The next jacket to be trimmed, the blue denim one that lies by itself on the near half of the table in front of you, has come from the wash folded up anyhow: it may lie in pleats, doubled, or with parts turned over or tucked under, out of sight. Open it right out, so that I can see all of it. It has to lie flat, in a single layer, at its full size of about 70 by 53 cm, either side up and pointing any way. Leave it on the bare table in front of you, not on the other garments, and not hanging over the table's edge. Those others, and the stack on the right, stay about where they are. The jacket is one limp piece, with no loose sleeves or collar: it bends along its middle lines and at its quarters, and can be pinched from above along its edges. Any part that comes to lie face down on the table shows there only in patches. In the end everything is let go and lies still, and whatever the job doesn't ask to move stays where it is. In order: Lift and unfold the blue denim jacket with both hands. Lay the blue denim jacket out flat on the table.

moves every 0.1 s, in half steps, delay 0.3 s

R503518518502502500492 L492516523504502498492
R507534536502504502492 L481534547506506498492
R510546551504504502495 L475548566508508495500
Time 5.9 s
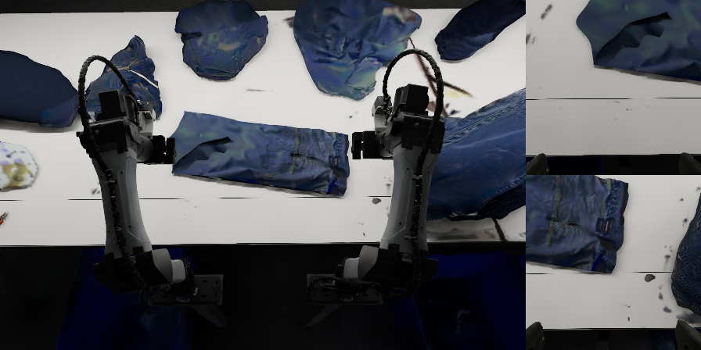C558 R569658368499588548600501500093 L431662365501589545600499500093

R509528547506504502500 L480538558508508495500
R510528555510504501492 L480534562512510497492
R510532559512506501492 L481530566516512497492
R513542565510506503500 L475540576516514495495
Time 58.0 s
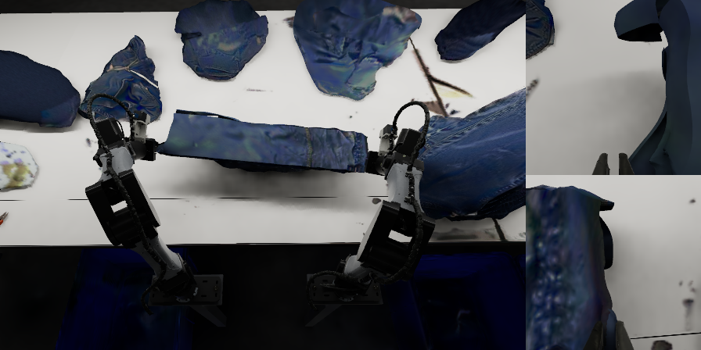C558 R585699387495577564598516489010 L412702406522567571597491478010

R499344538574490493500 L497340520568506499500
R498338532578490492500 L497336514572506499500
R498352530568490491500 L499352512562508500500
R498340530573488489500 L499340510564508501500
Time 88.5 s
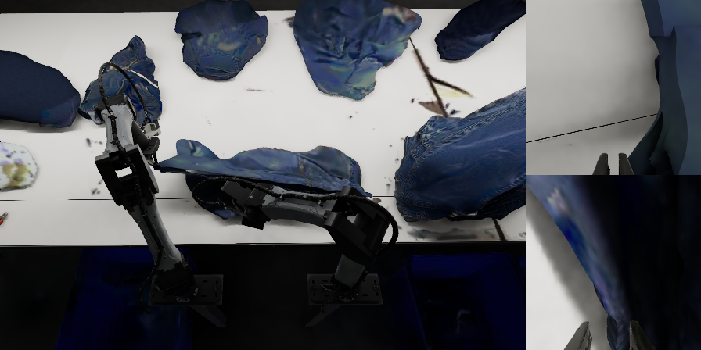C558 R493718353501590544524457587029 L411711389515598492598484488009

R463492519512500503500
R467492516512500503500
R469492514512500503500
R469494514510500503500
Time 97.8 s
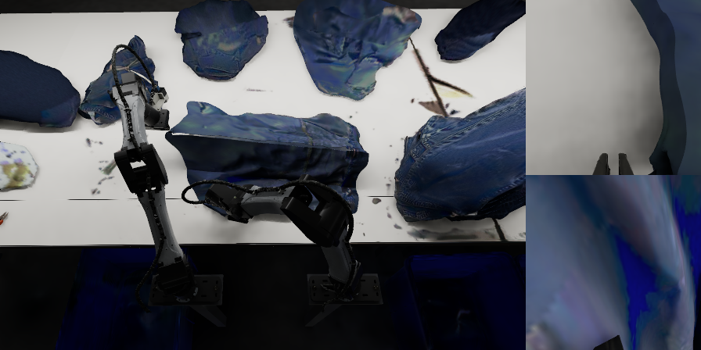C558 R480733365499586551521450584000 L415712429520594529597485480009

L499498492
L502496494
L504494494
L504494494
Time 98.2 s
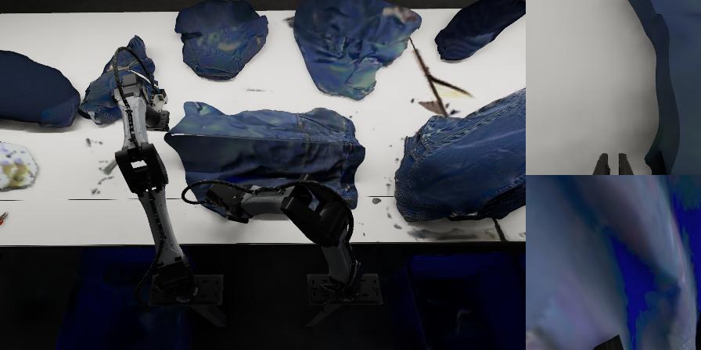C558 R481733365499586551521450584000 L414714429518594528598487483009

L504494496
L506494496
L504494496
L504494498
L504494498
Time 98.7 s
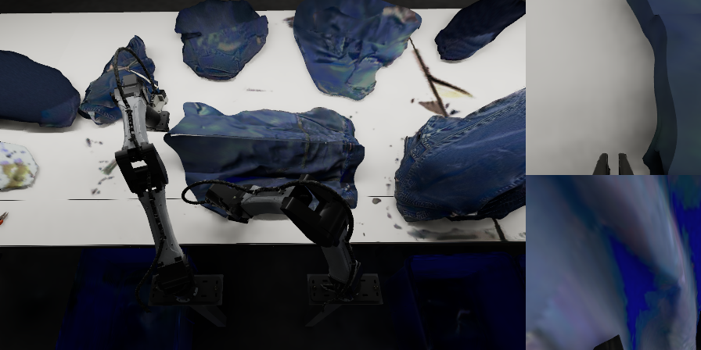C558 R481733365499586551521450584000 L414714429518594528598486483009

L504494498
L504494498
L504494498
L504494500
L504494498
L502494498
R503472492500500502507 L502498502
R507444485500500502507 L504500506
R509430481500500502507 L505502508
R517408487504502504506 L499502518508500499500
R518386495509502509505 L496508530512500501500
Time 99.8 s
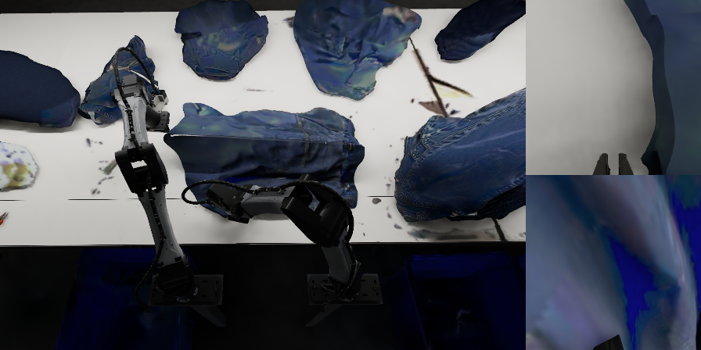C558 R481732364499586550520451585001 L414715428518595526597486483009

R508382503513502515500 L494510534514498501500
R515384513516510521500 L495508542518498503500
R525394518516516523500 L496512550524498502500
R532406524516530529509 L496510554528498502500
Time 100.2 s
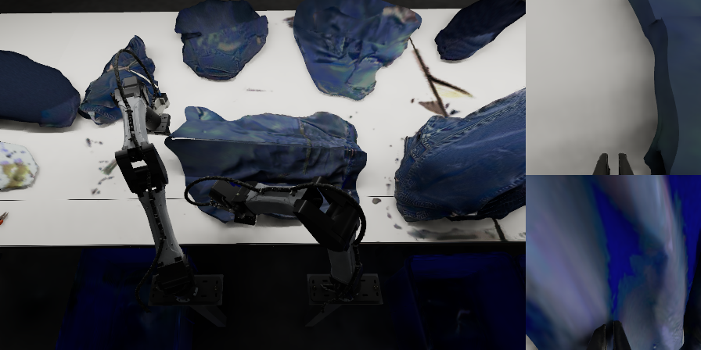C558 R487728360505590544517456588007 L415716426520595523597484482009

R536414528517540535509 L496498560534498502500
R546420529517544535509 L494486563536496503500
R554418528517544535505 L492490561536496503500
R548420529516538533500 L490490557534494504500
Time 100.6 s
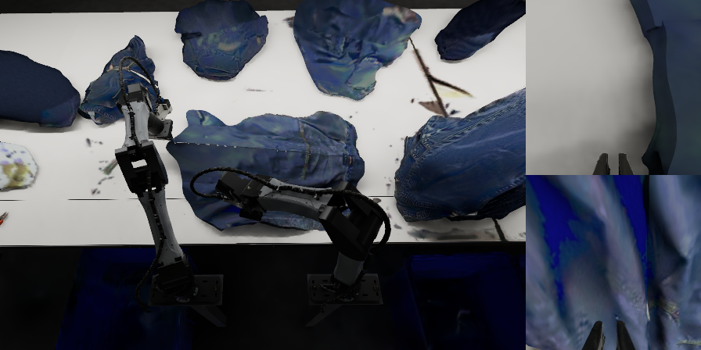C558 R492716359502589545523456587011 L415723426521595522597483482009

R548416529518538533506 L488492553532494504500
R552418528519538535506 L486496553532492504500
R548426527518534531500 L485498547528492504500
R552422528518534531506 L485502543528492504500
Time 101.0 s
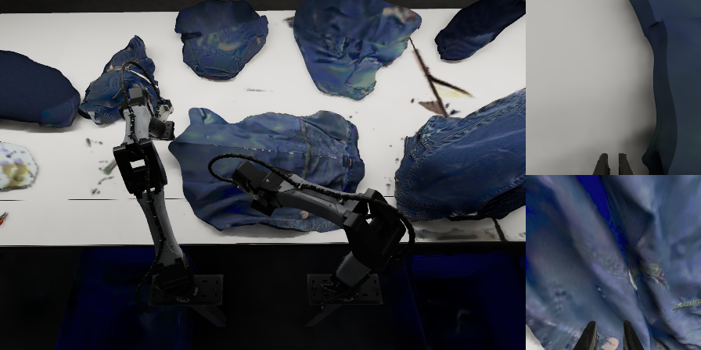C558 R503708361502589545546459579021 L416726429523593530596483479009

R552418528518536531505 L483504541528490504500
R548424529518532529500 L483504537526490504500
R552418528518534531506 L481506537527490506500
R554414530520536531506 L480508535526488504500
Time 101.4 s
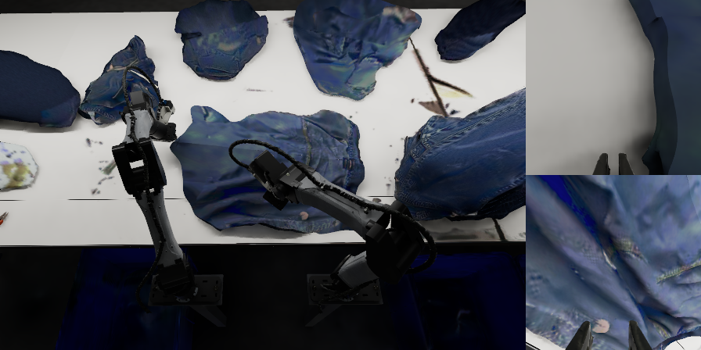C558 R513701362501589545562464569029 L417728431524590537596484476009

R548416531520532529500 L480510531522488504500
R548408533524534530505 L476508530522488504500
R551402535524534530505 L476508528520486505500
R546406533526532528500 L477508522516486503500
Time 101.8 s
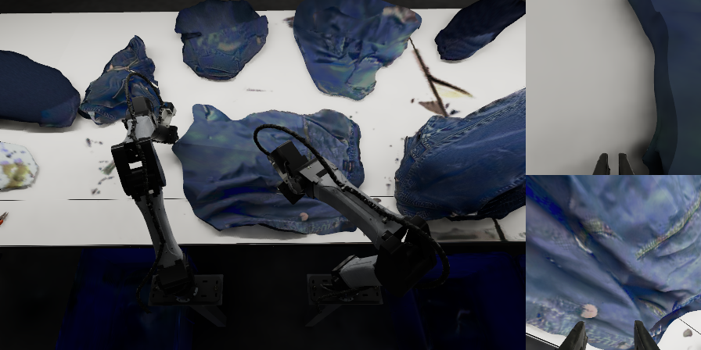C558 R523697363502590544575470559035 L418730432525586544595485474009

R550402533526532528506 L477506522516486503500
R554402532526532528506 L477508522516486503500
R552406532526530526500 L477508520514486503500
R554404532526532526505 L477506518514486503500
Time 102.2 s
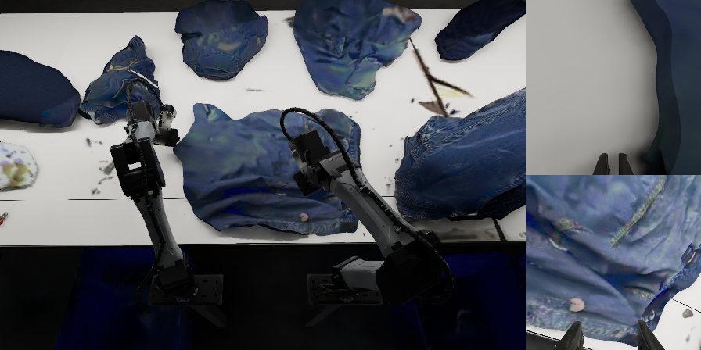C558 R534690365501590544587478543041 L418732433526583550595487472009

R550408529526530524505 L477504518512484503500
R552408528526530522500 L477504516510484503500
R534422526525520514500 L477500516508484503500
R526428524525516512506 L477502516506484504500
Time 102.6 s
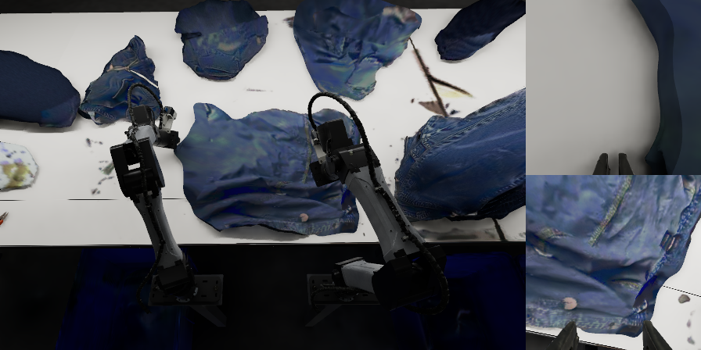C558 R544683367500590544595487528048 L418734434527580554595488471009

R524432524525516510506 L477502516506484502500
R528432526525516510500 L477502514506484502500
R528432528525516508500 L477502514506484502500
R524438528525514506500 L477502514506484502500
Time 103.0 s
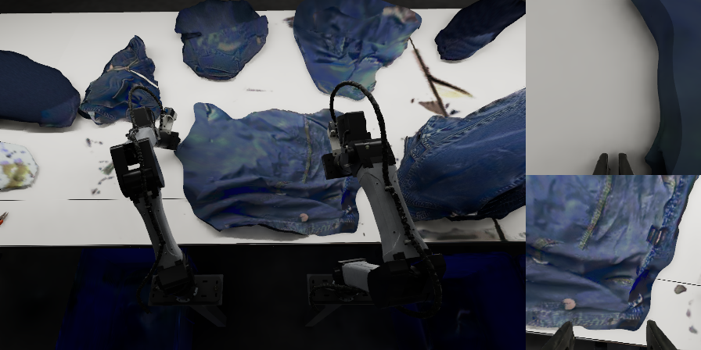C558 R550678368498589545598494517053 L418734434526579555595489471009

R520440527524512504500 L477500514504484502500
R520442527524512504500 L477500514504484502500
R520440527526512504500 L479500514504484502500
R522438529526512504500 L481500513504486502500
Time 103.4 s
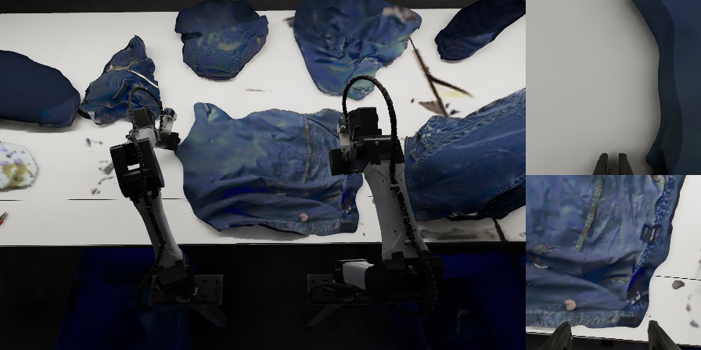C558 R554675368497589545599498511055 L418735434527578556595489471009

R518442527526510502500 L481500511504486502500
R514444527526508500500 L483498509502488502500
R508448526526506498500 L484498507502492502500
R508450526526504498500 L488498507
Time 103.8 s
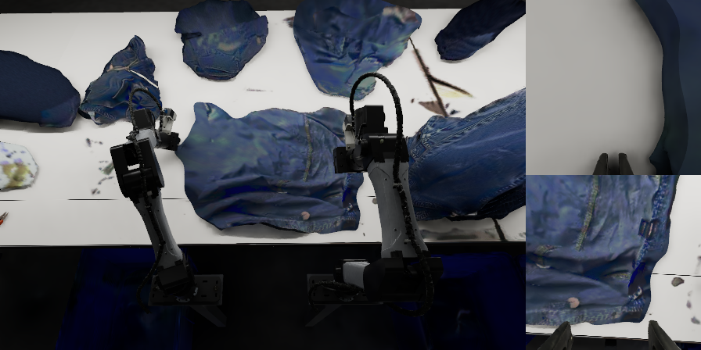C558 R556674368496589545600501506055 L418735435526577558596489473009

R508448526526506496500 L492498505
R508448526526504496500 L494498502
R510452525524504496500 L496498502
R507464520520504497500 L496498502
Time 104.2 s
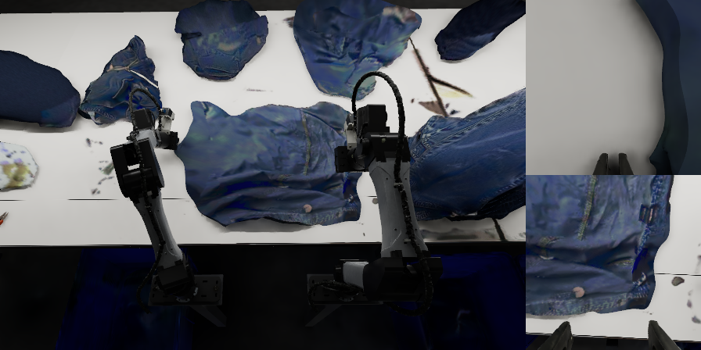C558 R557673368496589545600502506055 L416735436523577559597489477009

R507476514514504497500 L498498502
R507488508508502497500 L498498502
R504496504 L498498502
L498498502
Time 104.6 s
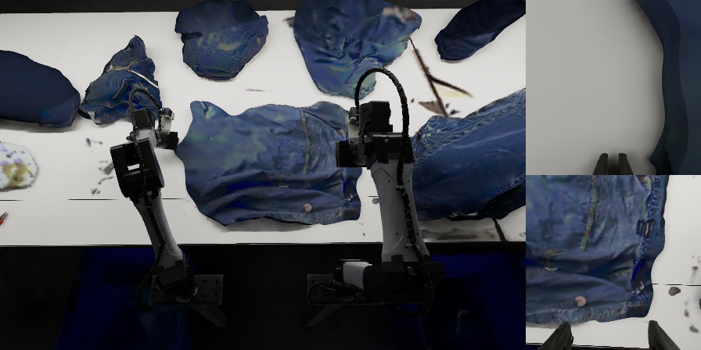C558 R557668371496585552600501505055 L416735436522577559597489477009

L500498502
hold
L502498504
L502498504
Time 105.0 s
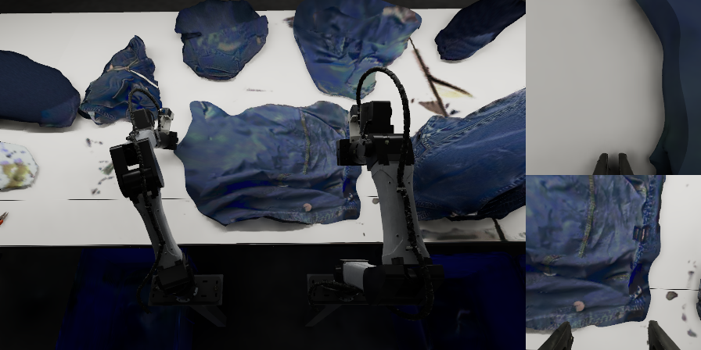C558 R557667372497584555600501504055 L416735435522577559597489478009

L502498504
hold
L504502500
L504502500
L504502500
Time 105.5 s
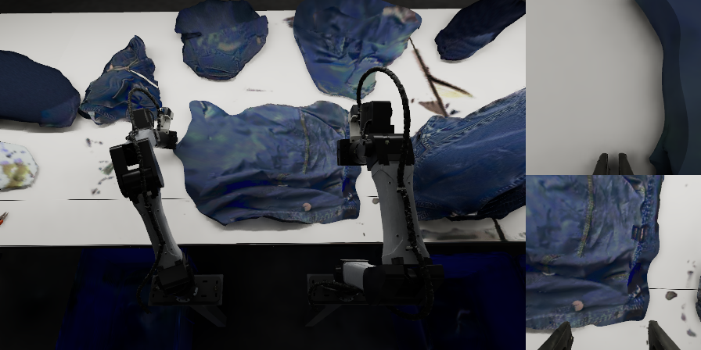C558 R557667372497584555600500504055 L415735436522577560597490478009

L504502500
L504502500
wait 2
L502500500500500500514
L502500500500500500514
L502500500500500500509
L504500500
L504500500
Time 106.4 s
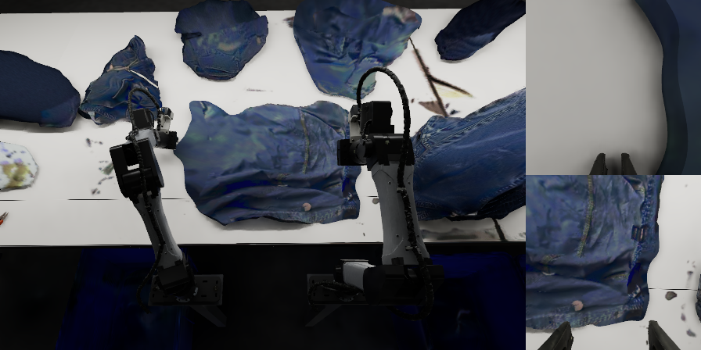C558 R557667372497584555600500504055 L415735436521577560597490478017

L504500500
L484480501
L462458503
L454436497500502498510
L451428487500502500510
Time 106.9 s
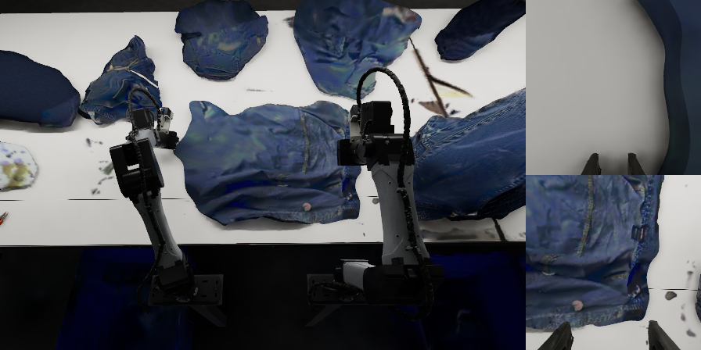C558 R557667372497584555600500504055 L415735436521577560597491478022

L477422460494498500514
L511412435490496501509
L542384417490494501508
L552358410494490504500
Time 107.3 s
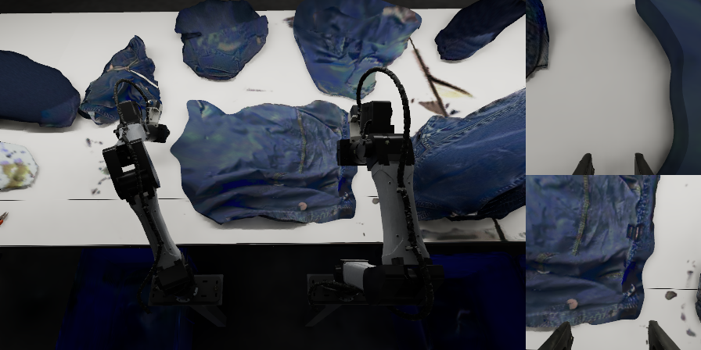C558 R557667372497584555600500504055 L406727437518577562598492481033

L556356408494488506506
L557370406490486505500
L555388400486484503505
L553402394482482501500
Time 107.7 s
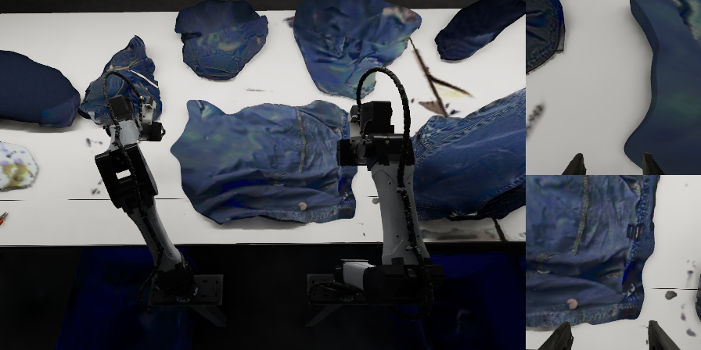C558 R557667372497584555600500504055 L407711427514579560599494485043

L552404388482482501505
L552402386482482501500
L552398386482482501506
L550390388484480503500
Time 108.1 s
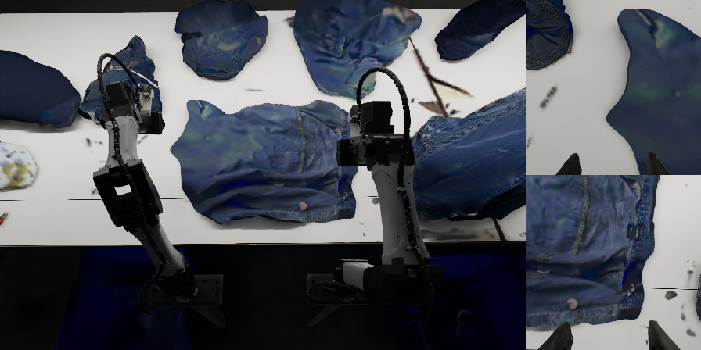C558 R557667372497584555600500504055 L414690416507580560600497492049

L536420415488486503500
L524458438490490501500
L511494459490494499500
L508506473490496499500
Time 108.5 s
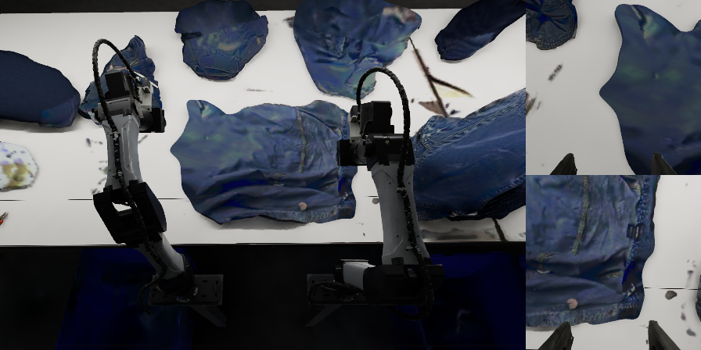C558 R557667372497584555600500504055 L420673403501582557600499499055

L509502479494498498500
L509500483
L509498487
L509496489
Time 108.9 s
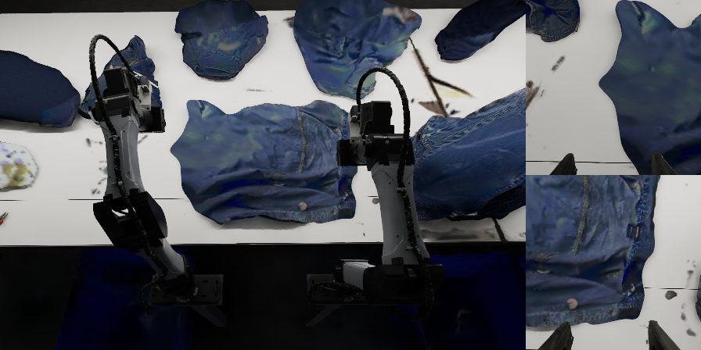C558 R557667372497584555600500504055 L422670398499584555600499502055

L508494493
L504494494
L502498496
hold
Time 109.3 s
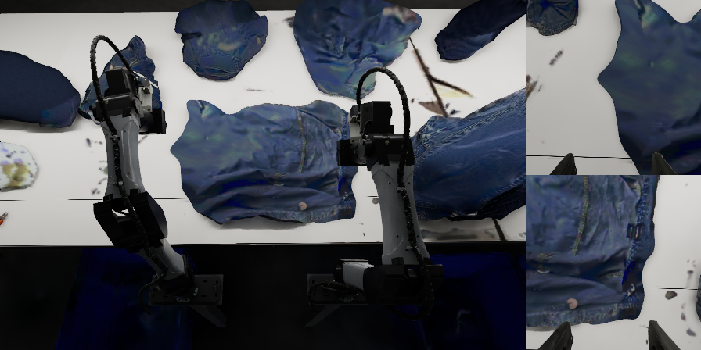C558 R557667372497584555600500504055 L422671397500585553600499503055

L500506500
hold
hold
hold
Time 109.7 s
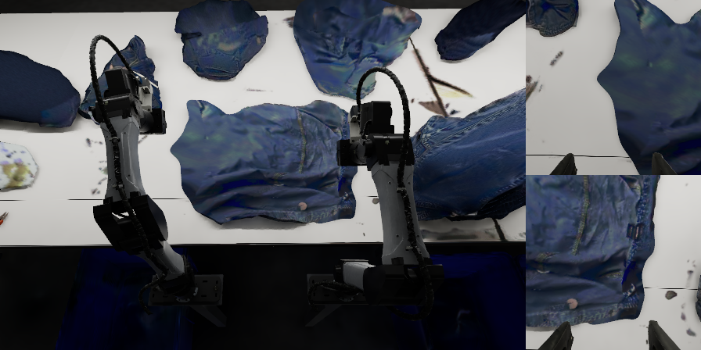C558 R557667372497584555600500504055 L423670396499584554600499503055

hold
hold
hold
hold
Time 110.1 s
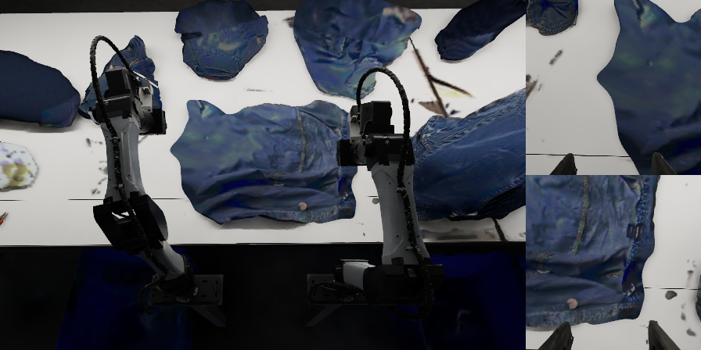C558 R557667372497584555600500504055 L423670396500585553600499503055

hold
hold
hold
hold
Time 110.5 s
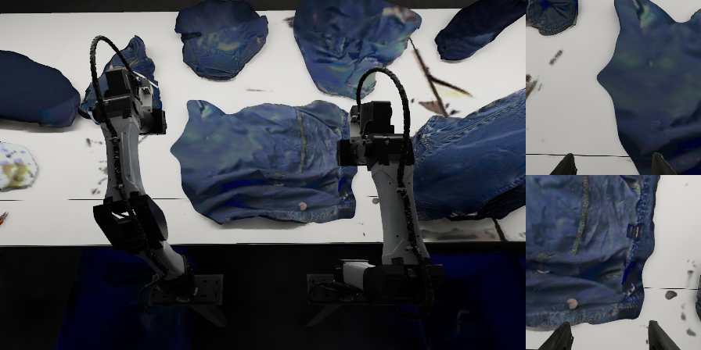C558 R557667372497584555600500504055 L423670396500585553600499503055

hold
hold
hold
hold
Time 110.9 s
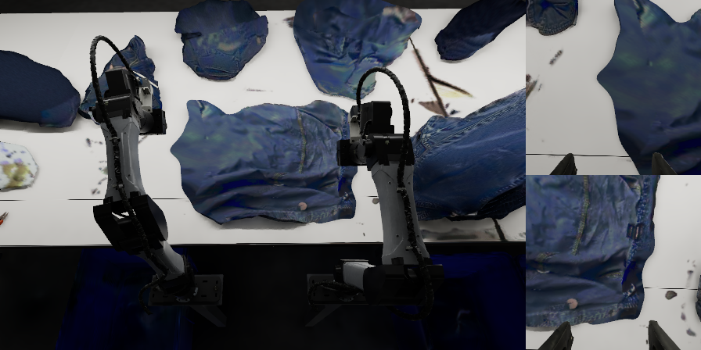C558 R557667372497584555600500504055 L423670396500585553600499503055

done
